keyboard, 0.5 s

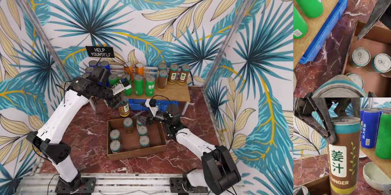R -29 620 410, -94 1 34, 34 1 94, 85. L -115 575 443, 58 77 27, 43 0 -90, 56. Camera 896, 1 78 63, 100 -2 0

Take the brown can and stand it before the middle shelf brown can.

R> a70 f3 w25 i1 j1 L> d1 x12
